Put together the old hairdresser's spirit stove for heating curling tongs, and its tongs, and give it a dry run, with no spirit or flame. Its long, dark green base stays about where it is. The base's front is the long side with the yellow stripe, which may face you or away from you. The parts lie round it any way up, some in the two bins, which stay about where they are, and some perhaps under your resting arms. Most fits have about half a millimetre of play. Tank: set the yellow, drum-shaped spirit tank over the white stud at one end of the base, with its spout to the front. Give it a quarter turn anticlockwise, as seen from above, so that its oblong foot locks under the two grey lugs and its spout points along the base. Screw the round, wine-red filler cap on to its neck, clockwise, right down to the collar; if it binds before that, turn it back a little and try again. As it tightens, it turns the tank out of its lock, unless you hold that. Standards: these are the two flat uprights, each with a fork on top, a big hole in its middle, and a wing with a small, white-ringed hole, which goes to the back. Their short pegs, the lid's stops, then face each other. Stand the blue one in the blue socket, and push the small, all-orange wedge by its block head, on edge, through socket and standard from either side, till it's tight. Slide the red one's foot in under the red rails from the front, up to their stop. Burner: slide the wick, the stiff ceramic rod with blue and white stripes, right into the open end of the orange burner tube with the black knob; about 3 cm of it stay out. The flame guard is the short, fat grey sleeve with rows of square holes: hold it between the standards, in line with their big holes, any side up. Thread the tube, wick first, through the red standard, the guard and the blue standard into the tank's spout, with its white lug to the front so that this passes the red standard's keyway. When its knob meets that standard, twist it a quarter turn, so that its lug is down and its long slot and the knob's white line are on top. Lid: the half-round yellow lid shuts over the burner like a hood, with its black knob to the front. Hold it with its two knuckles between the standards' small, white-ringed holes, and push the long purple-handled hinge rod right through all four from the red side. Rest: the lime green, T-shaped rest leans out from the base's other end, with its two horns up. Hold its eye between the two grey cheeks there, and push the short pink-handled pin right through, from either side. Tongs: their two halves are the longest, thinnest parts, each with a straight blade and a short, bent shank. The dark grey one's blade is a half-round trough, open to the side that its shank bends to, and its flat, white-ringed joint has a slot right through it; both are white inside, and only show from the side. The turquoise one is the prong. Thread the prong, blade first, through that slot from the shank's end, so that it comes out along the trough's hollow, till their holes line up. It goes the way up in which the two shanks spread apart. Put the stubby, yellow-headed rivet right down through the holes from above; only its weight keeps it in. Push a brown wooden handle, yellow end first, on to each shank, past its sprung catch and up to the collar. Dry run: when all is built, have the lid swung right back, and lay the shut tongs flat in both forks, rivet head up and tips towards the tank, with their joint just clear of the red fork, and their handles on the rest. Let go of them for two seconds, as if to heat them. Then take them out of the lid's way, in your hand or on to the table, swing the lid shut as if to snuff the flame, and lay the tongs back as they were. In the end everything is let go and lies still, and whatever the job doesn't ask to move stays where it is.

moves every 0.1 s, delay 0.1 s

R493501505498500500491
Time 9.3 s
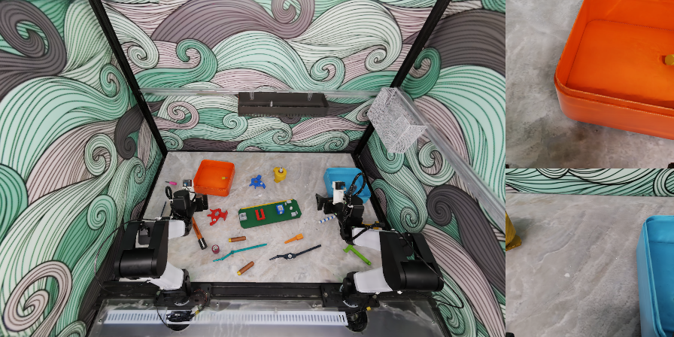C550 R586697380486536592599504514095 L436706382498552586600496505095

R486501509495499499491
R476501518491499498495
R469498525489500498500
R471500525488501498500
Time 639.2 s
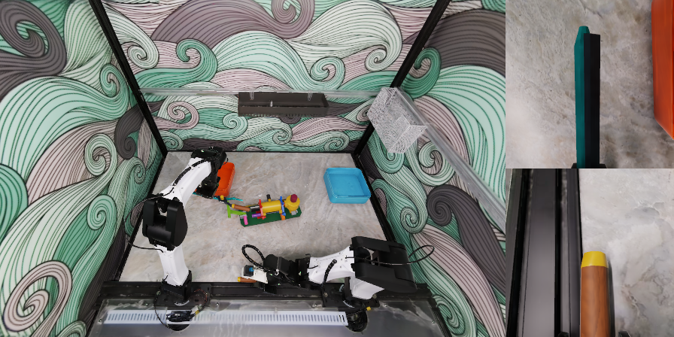C550 R501721296429571503506502600031 L455689369480598506526499596011

R498498501
hold
hold
hold
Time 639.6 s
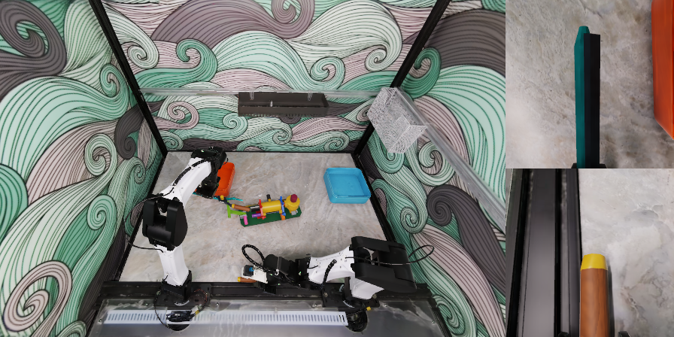C550 R500721296429570503506501600031 L455689369480598506526499596011

R499500500500500499469
R499500500500500499469
R500500502500501499484
R500500502500501499484
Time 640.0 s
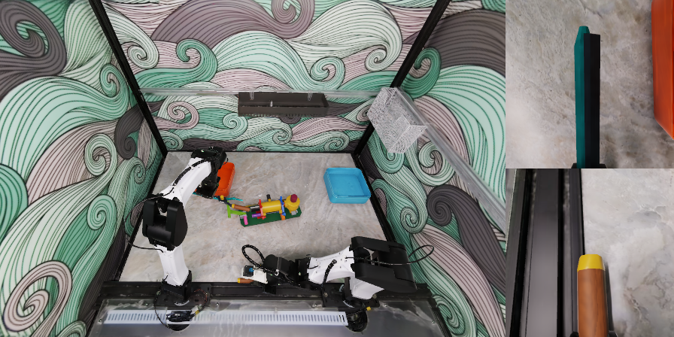C550 R500721295429570502505502600017 L455689369480598506526499596011

R500500502500501499484
hold
hold
hold
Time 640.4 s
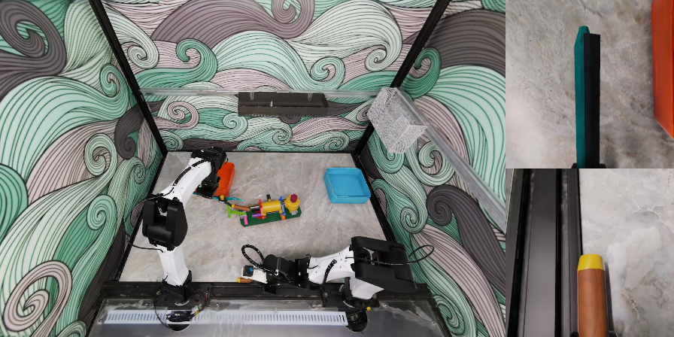C550 R500721296429570503506501600017 L455689369480598506526499596011

hold
hold
hold
R500496499
R500493499
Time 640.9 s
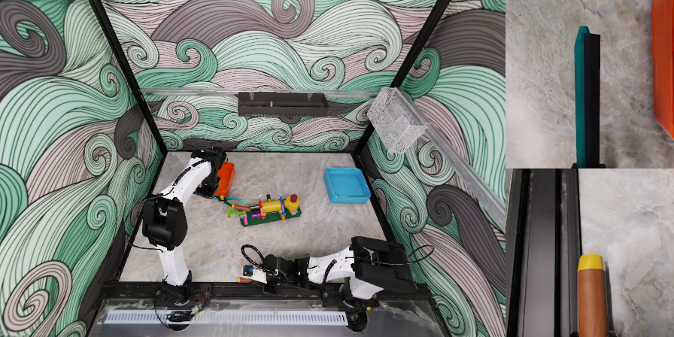C550 R500721296429571503506501600017 L455689369480598506526499596011

R502483505497500501490
R504474511495501502490
R506466521490502504490
R507463526486502505490
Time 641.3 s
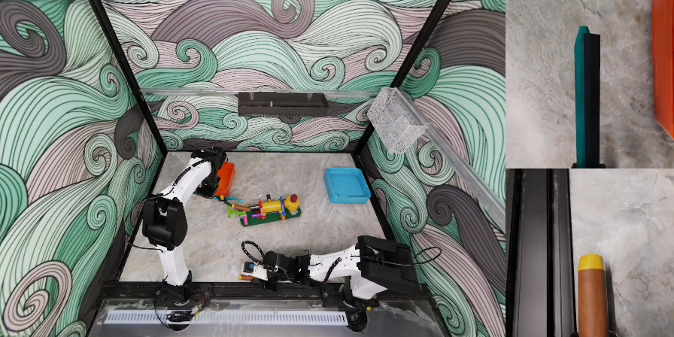C550 R501717299430572503509504600017 L455689369480598506526499596011

R507473518487500504490
R509477515485498503490
R510478515483497503490
R509476515484497504490
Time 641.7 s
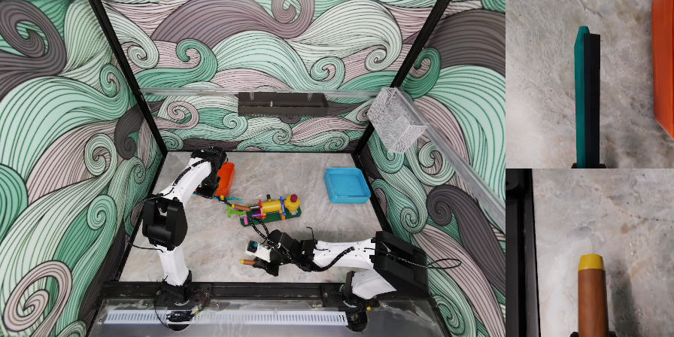C550 R504710309429570500516517597017 L455689369480598506526499596011

R509473519483497506490
R510473517482496506490
R509477513483496506490
R509478515482496505490 L500500494
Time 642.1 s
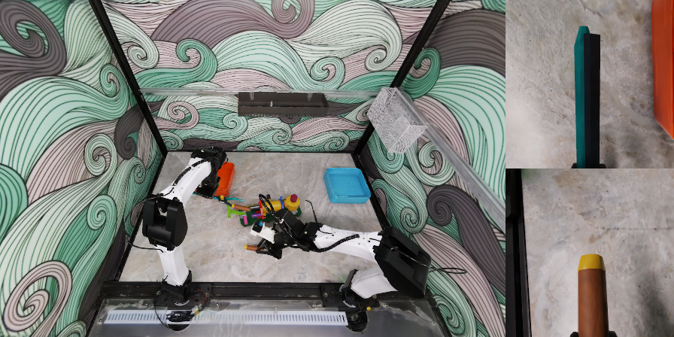C550 R507702321426567494521532592017 L455689369480598506526499596011

R511481514479496505490 L500501488
R510482512481496505490 L501500486501500501490
R511479515480497505490 L501498479503499502490
R511478512480497506490 L501497475505499502490
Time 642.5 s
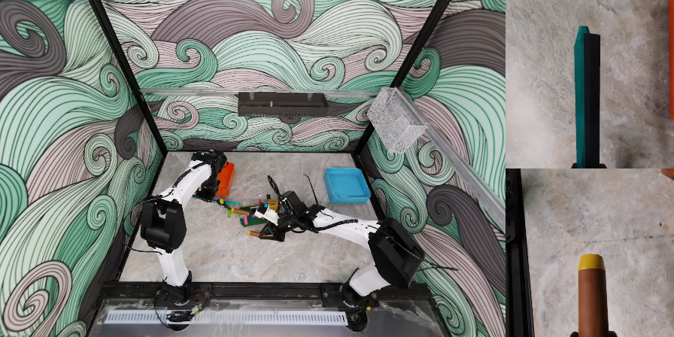C550 R510697331423563487524546585017 L455690365479598504527502596012

R509479511480497506490 L499498473504498503490
R508481509482498506490 L497497480505498503490
R505484504483497505490 L497497489505497503490
R502485501485496505490 L497499492504498503490
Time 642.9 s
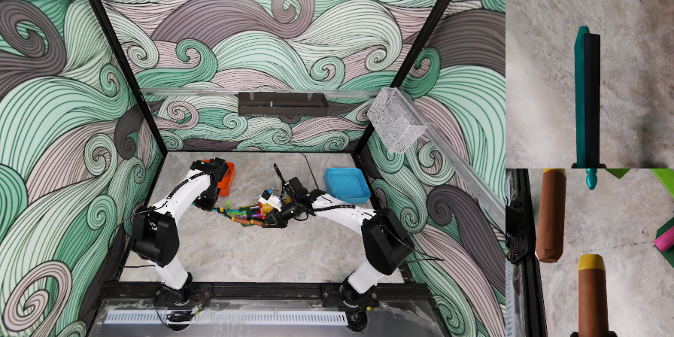C550 R512692340421558481525559577017 L455690355478597506528501596012

R502486500487497505490 L497499495503498502490
R498489497490497505490 L497499499503498502490
R495491494492497505490 L497499501503498502490
R492492495493497505490 L498499503502498502490
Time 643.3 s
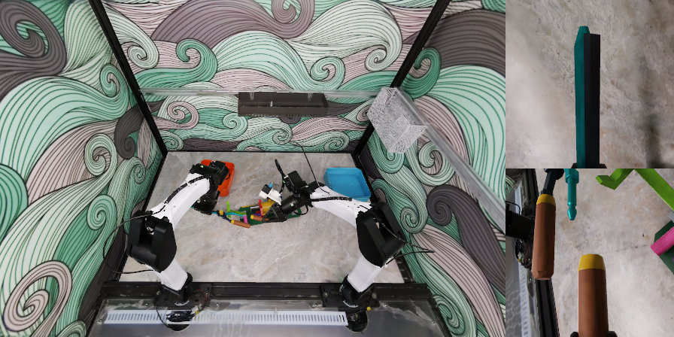C550 R512689343420556476524565572017 L455690353477597507527500596011

R491492496493497505490 L498499502
R493492495494497504490 L498498502
R492492494494497504490 L498498502
R491493493494497504490 L498498502
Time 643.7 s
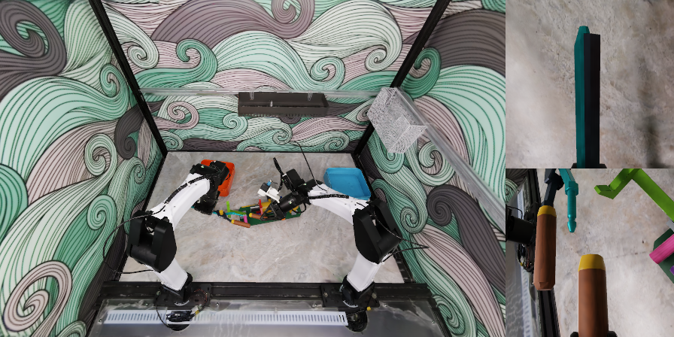C550 R511689345420555476524566571017 L455690353477597507526499596011

R492494492494497504490 L498499502
R494495491495497504490 L499499502
R496494492496497504490
R496494492496497504490
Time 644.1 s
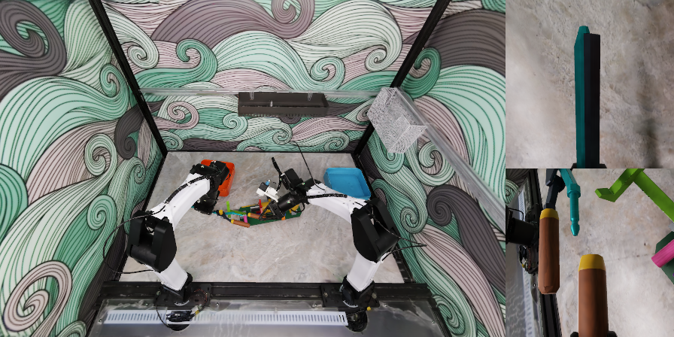C550 R509689345420555475524567570017 L454689353476597507526499597011

R496493492496497504490
R496493492496497504490
R497495493496498504490
R499497494497498503490
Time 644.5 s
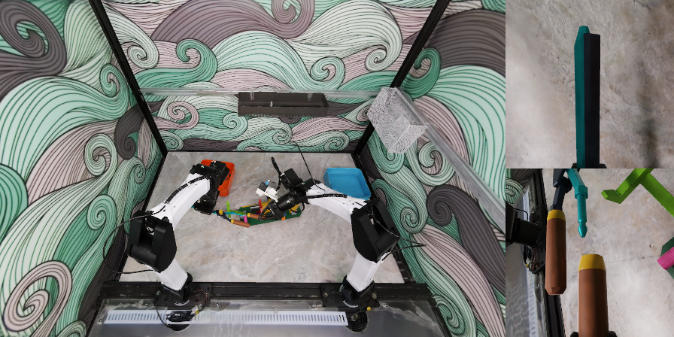C550 R509688344419553473522569569017 L454689353475597508526499597011

R500499496
R500501498
R501502499
R501502499
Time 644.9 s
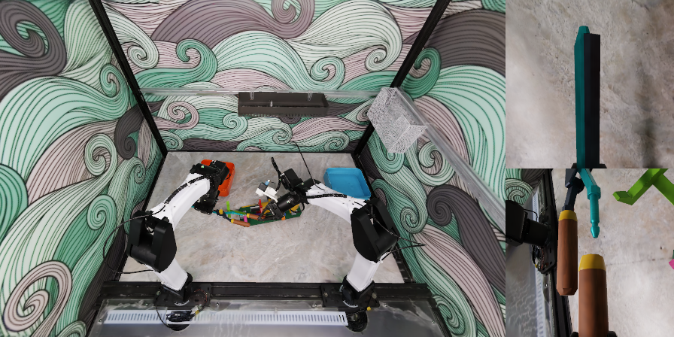C550 R508687343419550471520571568017 L454689354476597508526499597011

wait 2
R498502500
R495502501
R494503501
R492503503502500500490
R491502505
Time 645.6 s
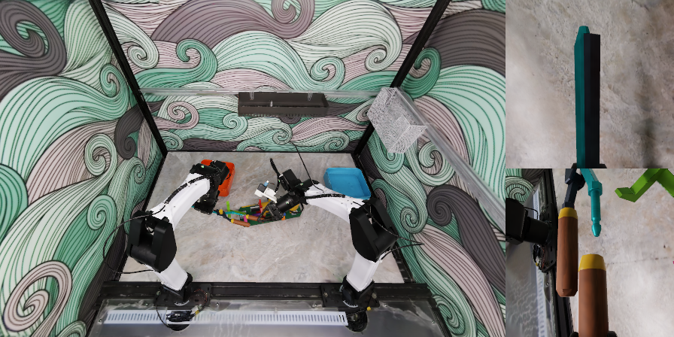C550 R507688342419550470519571567017 L454689354476597508526499597011

R491501506503501500490
R493500507503502500490
R495499507503502500490
R497499507503502500490
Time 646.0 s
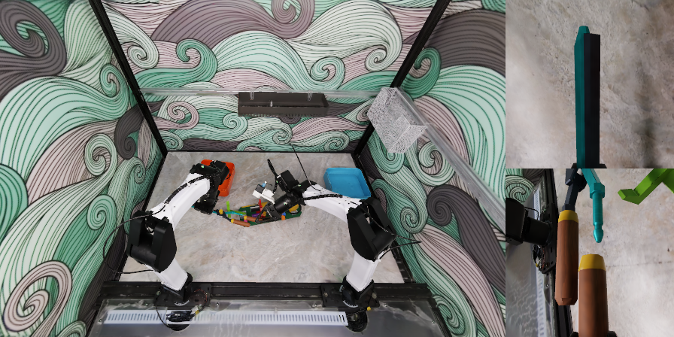C550 R506688342419550469518571568017 L454689354476597508526499597011

R498500507503502499490
R498500506503502499490
R498500506503502499490
R498500506503501499490
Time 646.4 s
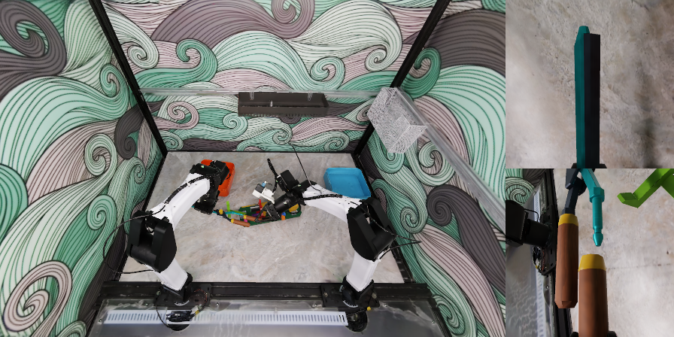C550 R505688342419550470518571568017 L454689354476597508526499597011

R499500505
R499500504
R500500502
hold
